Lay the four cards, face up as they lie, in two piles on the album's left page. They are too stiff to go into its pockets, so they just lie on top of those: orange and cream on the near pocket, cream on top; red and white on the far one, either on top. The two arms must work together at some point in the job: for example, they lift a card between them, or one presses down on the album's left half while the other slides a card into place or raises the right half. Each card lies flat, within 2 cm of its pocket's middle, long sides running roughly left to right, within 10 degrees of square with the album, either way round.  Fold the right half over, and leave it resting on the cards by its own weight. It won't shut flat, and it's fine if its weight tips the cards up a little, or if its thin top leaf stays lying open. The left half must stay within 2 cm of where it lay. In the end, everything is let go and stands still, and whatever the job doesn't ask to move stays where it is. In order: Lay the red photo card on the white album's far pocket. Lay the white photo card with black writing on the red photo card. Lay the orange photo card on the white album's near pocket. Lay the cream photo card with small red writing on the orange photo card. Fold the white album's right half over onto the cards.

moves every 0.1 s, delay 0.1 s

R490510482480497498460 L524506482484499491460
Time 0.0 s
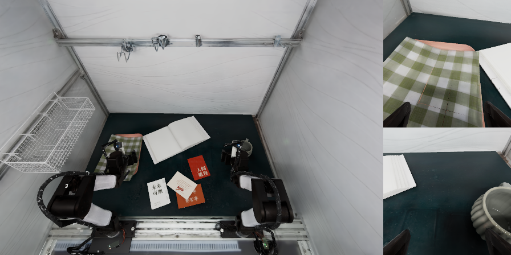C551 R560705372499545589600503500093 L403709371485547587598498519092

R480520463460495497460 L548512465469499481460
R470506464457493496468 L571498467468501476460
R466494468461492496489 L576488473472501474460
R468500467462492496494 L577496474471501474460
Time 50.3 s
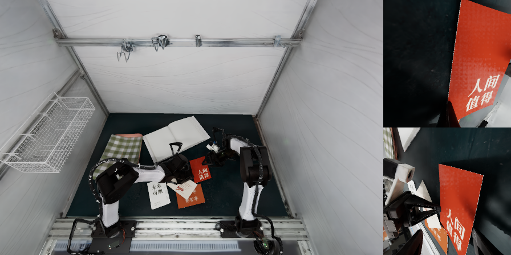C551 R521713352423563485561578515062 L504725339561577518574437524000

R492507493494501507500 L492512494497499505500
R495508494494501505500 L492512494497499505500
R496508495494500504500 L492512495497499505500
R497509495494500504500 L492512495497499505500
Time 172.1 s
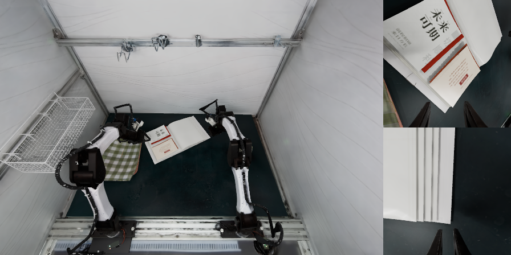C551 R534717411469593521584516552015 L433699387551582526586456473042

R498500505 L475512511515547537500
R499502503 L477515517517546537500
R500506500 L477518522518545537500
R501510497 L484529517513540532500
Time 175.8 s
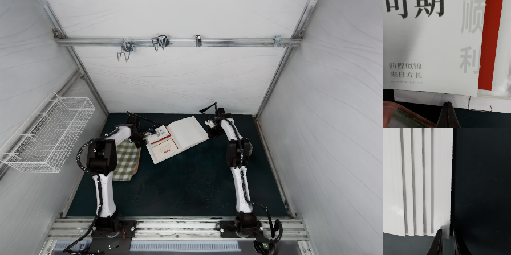C551 R534724411468593516584520550015 L423725397517595525549514414000

R498506503 L503510512504500499500
R498506502 L504510512504500500500
R498506502 L504510512504500500500
R498506502 L503510512504500500500
R498506502 L503510512504501500500
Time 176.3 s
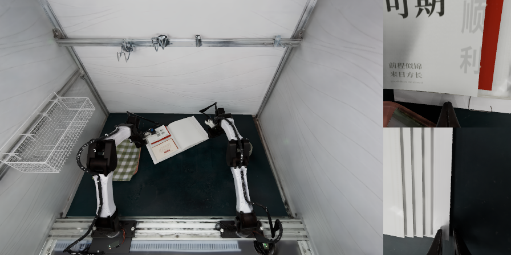C551 R534724411468593517584520550015 L423725397517595525549513414000

R498506501 L503510512504501500500
R499506500 L504510512504501500500
R500506500 L503510512504501500500
R500506499 L503510512504501500500
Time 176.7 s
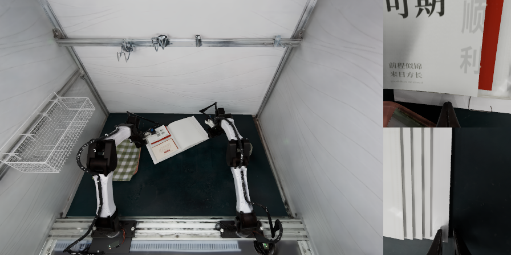C551 R533724412468593518584520550015 L423725397517595525549513414000

R500506499 L503510512504501500500
R500506499 L504510512504501500500
R501506499 L504510512504501500500
R501506499 L503510512504501500500
R501506499 L504510512504501500500
R501506499 L504510512504501500500
R501505499 L503510512504501500500
R498504497500500500500 L505510512504501500500
R495502495501500501500 L507510512504501500500
R492502494 L507510512504501500500
R489502492 L507510512504501500500
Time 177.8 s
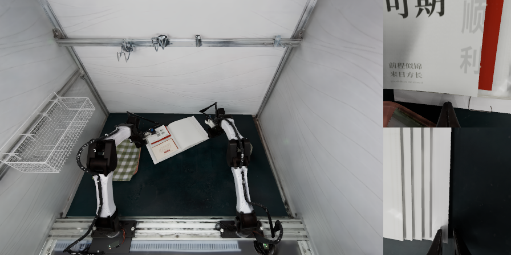C551 R533724412468592521585519550015 L423725397517595525549514414000

R490502489496501499500 L507510512504501499500
R490502486493501497500 L507510513504501499500
R490502482491502497500 L507510513504501499500
R491501480490502497500 L508510514504501499500
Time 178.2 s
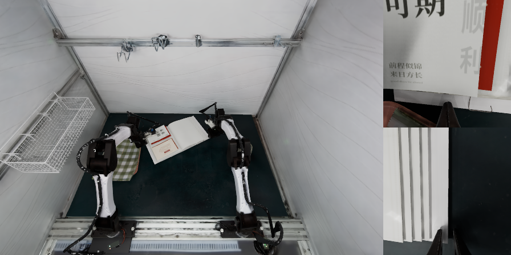C551 R533725412471593522586516547015 L423725397517595525549514414000

R492501477490503498500 L508510514504501499500
R493501474489503498500 L508510515504501499500
R494501472487503498500 L508510515504501499500
R494501468484503497500 L509510516505501499500
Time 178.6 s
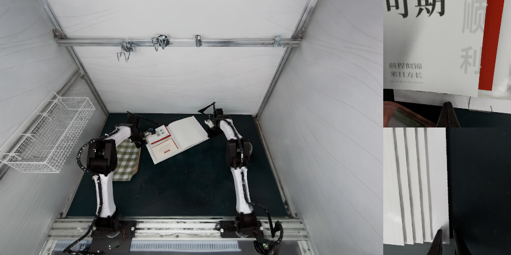C551 R533725412473594522589515544015 L423725397517596524550513414000

R494501465483503497500 L509510516505501499500
R495501467484503497500 L509510516505501499500
R495501471487502499500 L509510517505501499500
R495501469486502499500 L509510517505501499500
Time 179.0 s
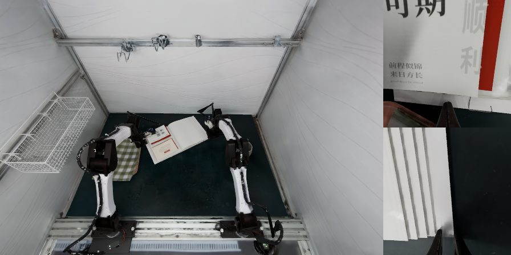C551 R533725409477596518591515539015 L423725397517596524550513414000

R495501467486502499500 L510510517505501499500
R495501466486501499500 L510510518505501499500
R495501467486500499500 L509510518506501499500
R495501468486500499500 L510510517506502499500
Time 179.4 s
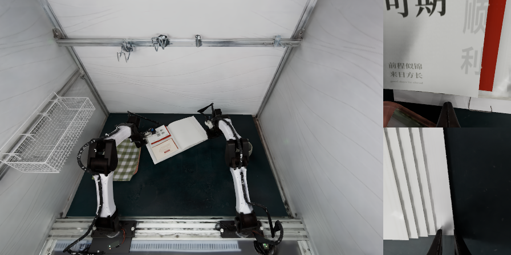C551 R533725408477596517592515537015 L423725397516596523550512414000

R495501470487499499500 L510510517506502499500
R495500471488499499500 L510510517506502499500
R495500472488499499500 L510510517506502499500
R495501473488499499500 L509510517506502499500
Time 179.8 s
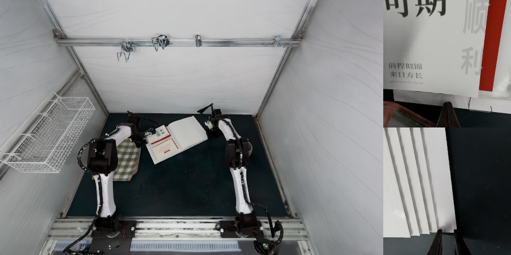C551 R533725407478596515592516536015 L423725397516596523550513414000

R496501474489499500500 L510510517506502499500
R497500478491499500500 L509510517506502499500
R498500481492499500500 L510510517506502499500
R498500484493499500500 L510510518506502499500
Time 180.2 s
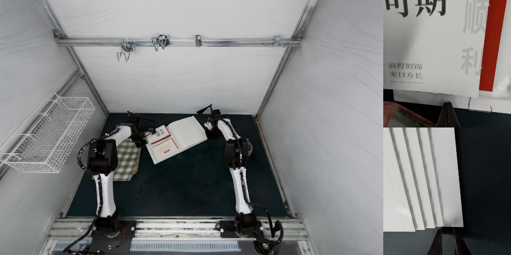C551 R532725403478597510592517536015 L423725397516596523550513414000

R499500488495499500500 L509510517506502499500
R499500492496500501500 L509510517506502499500
R500500495 L510510517506502498500
R500500496 L510510517506502498500
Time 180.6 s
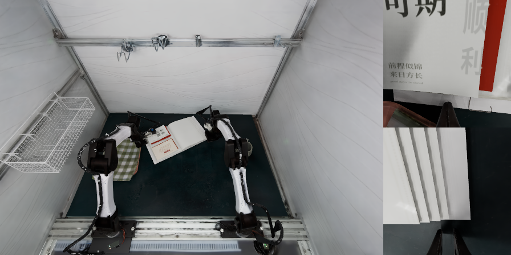C551 R532725401478597506592518535015 L423725397516596523550513414000

L510510517506502498500
L510510518506502498500
R500500500500500500500 L500500500500500500500
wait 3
R500493500500500500485 L500506496498500500500
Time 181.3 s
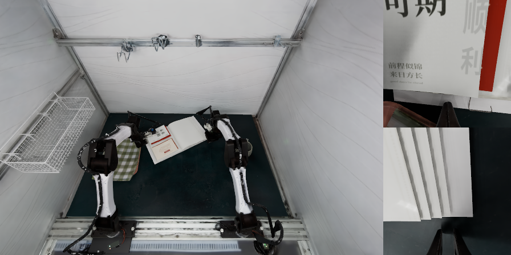C551 R532725400478597505592518535015 L423725397516596523550513414000

R500486500500500500485 L499512492495500501500
R510481512505491504500 L499512492495500501500
R519476527511481509500 L499511492496500501500
R512476546521483512500 L499511493496500501500
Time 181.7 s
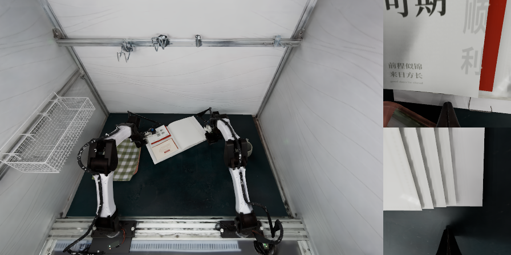C551 R532725397477597497589522540000 L423725397516596523550513414000

R505478555528488514500 L499511493496500501500
R495484550525494511500 L499511492496500501500
R487486552525496510500 L499511492496500501500
R488490549523497506500 L499511492496500501500
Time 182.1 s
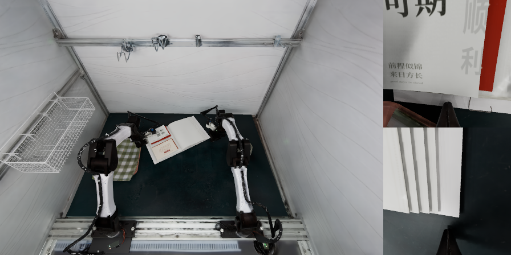C551 R535725404467594505584527547000 L423725397516596523550513414000

R491495539519497504500 L499512492496500501500
R494495531516497502500 L499512492496500501500
R496495527514498501500 L499511492496500501500
R497496524512498501500 L499512492496500501500
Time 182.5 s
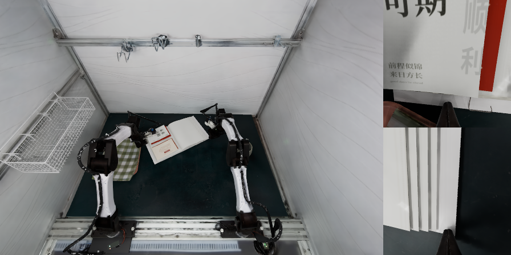C551 R533725408464593510583527550000 L423725397516596523550513414000

R498496524512498501500 L499512492496500501500
R498495524512498500500 L499512492496500501500
R498495524512498500500 L499511492496500501500
R498495524512499500500 L499511492496500501500
R498495523512499500500 L499512492496500501500
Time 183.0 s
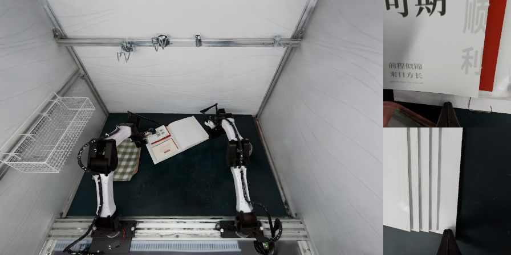C551 R533725408464593511582526551000 L423725397516596523550513414000

R498495522511500500500 L499512492496500501500
R498496521510500500500 L499511492496500501500
R499496521510500500500 L499512492496500501500
R499496521510500500500 L499512492496500501500
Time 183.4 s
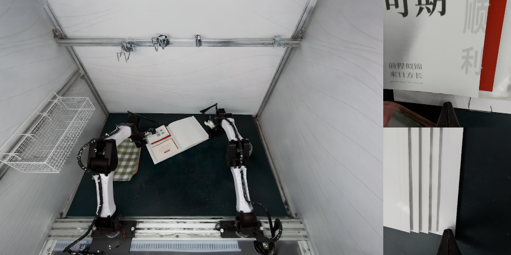C551 R533725409463592512582526552000 L423725397516596523550513414000

R499496520510500500500 L499511492496500501500
R499496520510500500500 L499512492496500501500
R499496520510500500500 L499512492496500501500
R499496520509501500500 L499512492496500501500
R499496520509501500500 L499512492496500501500
R499496520509501500500 L499512492496500501500
R499496520509501500500 L499512492496500501500
R499496519509501500500 L499512492496500501500
R499496519509501500500 L499512492496500501500
R499496519509501500500 L499512492496500501500
R499496519509501500500 L499511492496500501500
R499496519509501500500 L499512492496500501500
R501490517509501500500 L499512492496500501500
R502484514509501500500 L499512492496500501500
R499484516509501500500 L499512492496500501500
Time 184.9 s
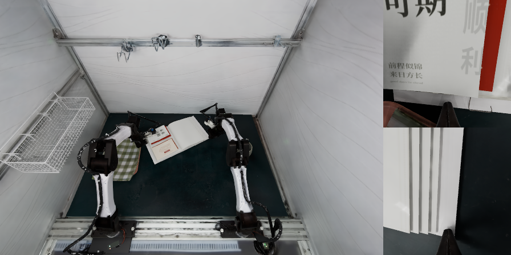C551 R533725409463592512582526552000 L423725397516596523550513414000

R497484518509501500500 L499512492496500501500
R497484518509501500500 L499512492496500501500
R495486516509501500500 L499512492496500501500
R495489508505501501500 L499512492496500501500
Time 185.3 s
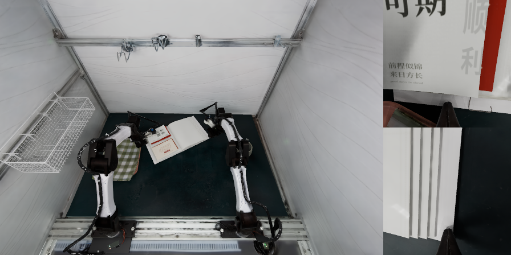C551 R532724413464592517581522554000 L423725397516596523550513414000

R497492502503501501500 L499511492496500501500
R497493501 L499511492496500501500
R497493501 L499511492496500501500
R498492501 L499511492496500501500
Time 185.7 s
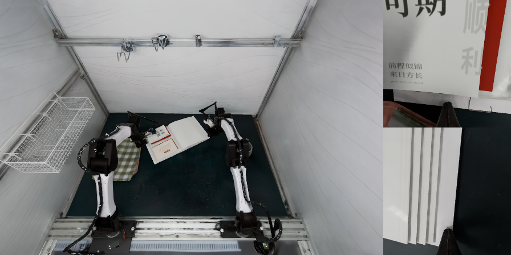C551 R531724413464591518581522554000 L423725397516596523550513414000

R498492501 L499511492496500501500
R497492501 L499511492496500501500
R497492501 L499511492496500501500
R498492501 L499511492496500501500
R498492501 L499511492496500501500
R498492501 L499512492496500501500
R498492501 L499511492496500501500
R497493501 L499511492496500501500
R497492501 L499511492496500501500
R498492501 L499511492496500501500
R498493501 L499511492496500501500
R495494499 L499511492496500501500
R492494498 L499512492496500501500
R489495496 L499511492496500501500
